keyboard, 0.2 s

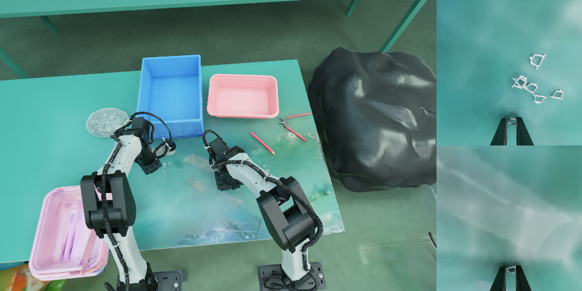R 25 886 271, 1 100 0, 98 -1 19, 10. L -275 883 342, -1 100 -1, 58 -1 -81, 10. Camera 899, -2 90 44, 100 2 0

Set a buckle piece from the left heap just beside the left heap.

R> x3 L> x4
